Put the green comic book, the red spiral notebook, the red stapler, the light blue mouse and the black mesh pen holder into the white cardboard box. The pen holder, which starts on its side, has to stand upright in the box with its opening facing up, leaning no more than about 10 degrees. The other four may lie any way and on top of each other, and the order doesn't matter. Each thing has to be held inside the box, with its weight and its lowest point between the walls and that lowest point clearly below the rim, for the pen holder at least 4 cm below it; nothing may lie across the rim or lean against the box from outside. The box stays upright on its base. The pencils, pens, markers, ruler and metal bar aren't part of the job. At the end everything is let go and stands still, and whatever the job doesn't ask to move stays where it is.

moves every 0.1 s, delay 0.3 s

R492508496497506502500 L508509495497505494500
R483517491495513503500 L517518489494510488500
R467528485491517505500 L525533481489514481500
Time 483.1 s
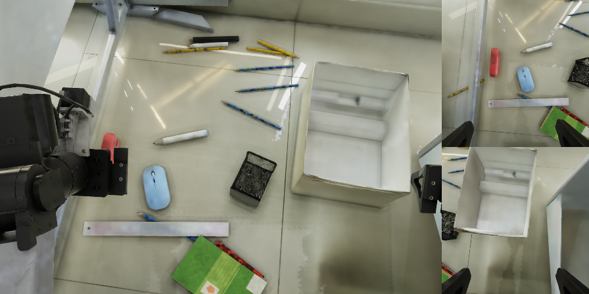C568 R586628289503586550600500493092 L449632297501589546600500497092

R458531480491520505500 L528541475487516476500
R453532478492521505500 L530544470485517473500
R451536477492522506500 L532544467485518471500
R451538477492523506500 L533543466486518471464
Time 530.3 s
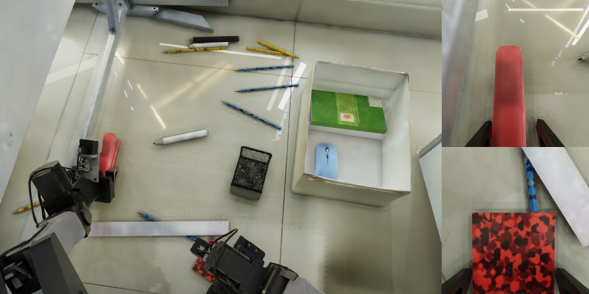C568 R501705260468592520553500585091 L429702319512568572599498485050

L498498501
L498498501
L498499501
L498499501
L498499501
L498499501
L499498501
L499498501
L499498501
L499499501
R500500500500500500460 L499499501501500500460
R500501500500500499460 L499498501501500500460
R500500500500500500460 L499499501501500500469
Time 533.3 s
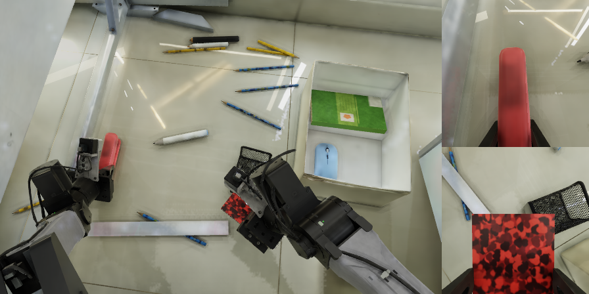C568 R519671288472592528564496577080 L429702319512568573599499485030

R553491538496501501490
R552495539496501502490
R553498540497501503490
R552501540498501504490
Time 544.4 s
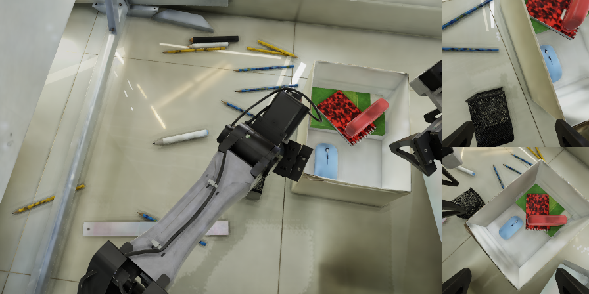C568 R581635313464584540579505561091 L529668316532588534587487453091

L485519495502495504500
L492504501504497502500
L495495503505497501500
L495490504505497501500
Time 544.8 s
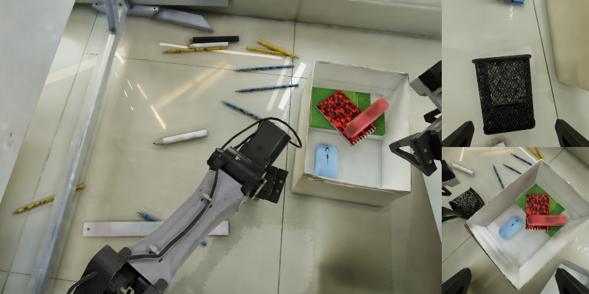C568 R581635313464584540579505561091 L517684307517595528593494465091

L494491501504498502500
L493491500503498502500
L493492499502498502500
L494492499502498502500
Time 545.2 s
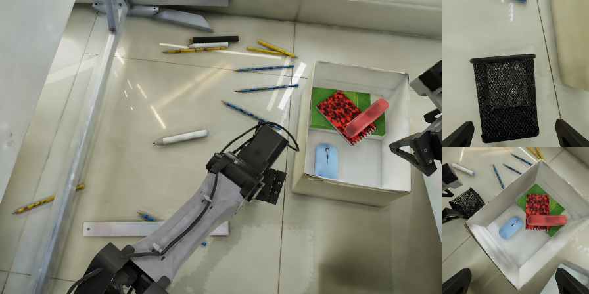C568 R581635313464584540579505561091 L517686307518594530594493466091

L495493498
L496496497
L497500496
L498502496
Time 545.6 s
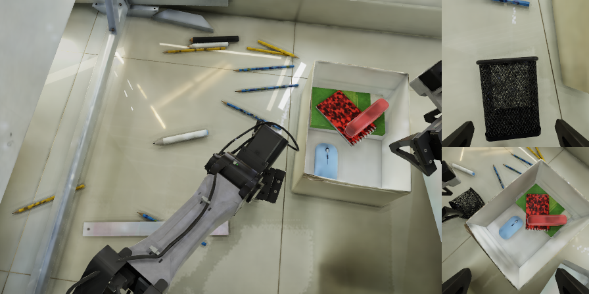C568 R581635313464584540579505561091 L516685308516593532594495467091

L499502497
L500501498
hold
hold
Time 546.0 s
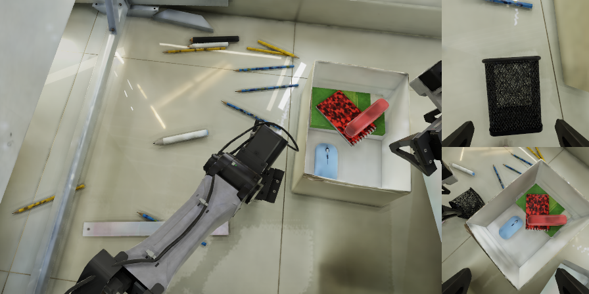C568 R581635313464584540579505561091 L515684308515593533595496468091

hold
hold
L502509503498497501500
L504519505496494502500
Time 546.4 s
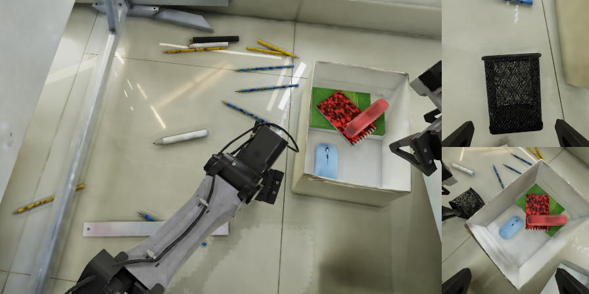C568 R581635313464584540579505561091 L515684307515594532595496468091

L504527506495495503500
L504533507493497505500
L504529508495498505500
L505523510496499504500
L505518509497499503500
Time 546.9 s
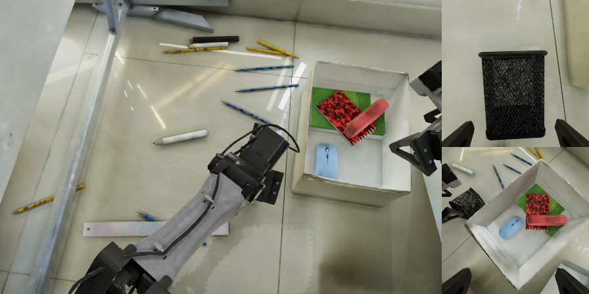C568 R581635313464584540579505561091 L515689307512595529596497471091

L505516509498499502500
L503513507
L503509507
L503507507
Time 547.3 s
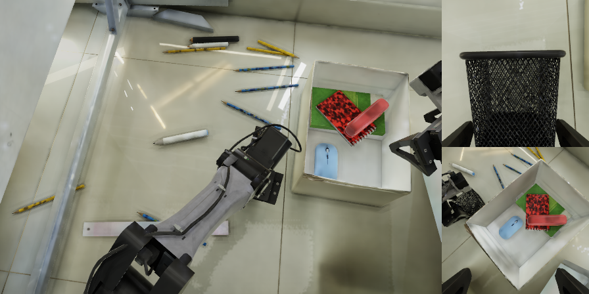C568 R581635313464584540579505561091 L515695307508597524596499472091

L503506507
L503507507
L503507507
L503505506
L502502505
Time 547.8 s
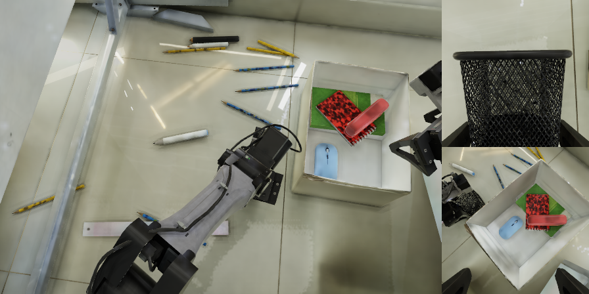C568 R581635313464584540579505561091 L515696307507597523596500472091

L502499505
L501499504
L500500503
hold
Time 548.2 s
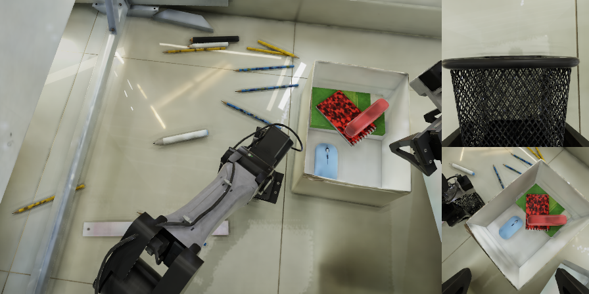C568 R581635313464584540579504561091 L516698308506597523596501472091

hold
hold
hold
R487501507500496505500 L500500499500501500460
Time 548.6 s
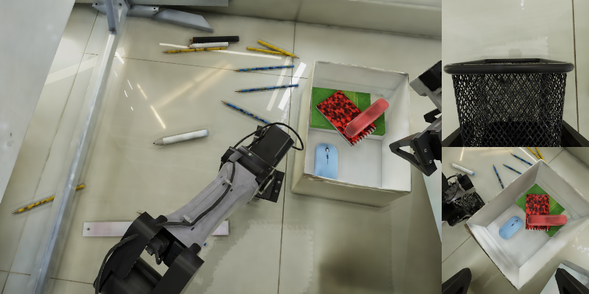C568 R581635313464584540579504561091 L516698309507597523596500472091

R475502514499492509500 L500500499499501500460
R460506523498487514500 L500500499499501500460
R447509528498484517500 L500500499499501500460
R437511529497481519460 L500500499499500500460
R434511530497481520460
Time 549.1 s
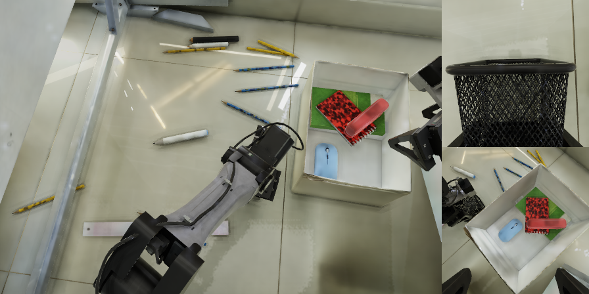C568 R579636316460583540577506563091 L516698309507597524596500472075

R438511529498483518474 L499489498499501501490
R441513525498484517494 L498478497
R448513520499488514500 L500466505506506500490
R454513518500490511500 L501458512514511499490
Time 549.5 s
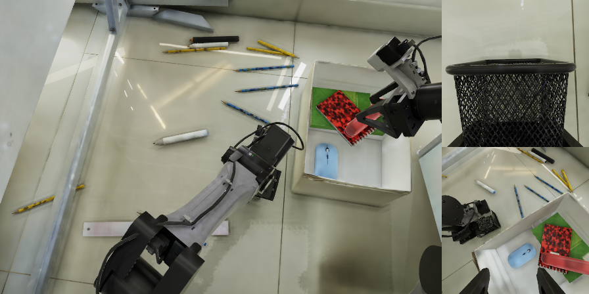C568 R563641328442576530563518575050 L516698309507597524596500472075

R462514510500494508500 L500455517523516497490
R468515507499496505500 L499449522531519496490
R478511503499498504500 L499453524536521495490
R485504502500499503500 L500458526537522496490
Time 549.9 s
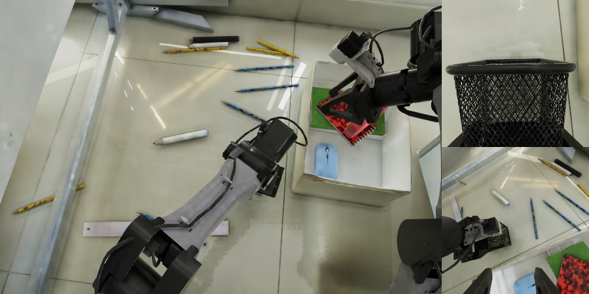C568 R550646333432570521552527581046 L517694311507596525595501469075

R490501501500500503500 L502461528538521496490
R491500500500500503500 L505459530540521496490
R491500498499499503500 L508454530541521496490
R491499498499499503500 L510449530542521495490
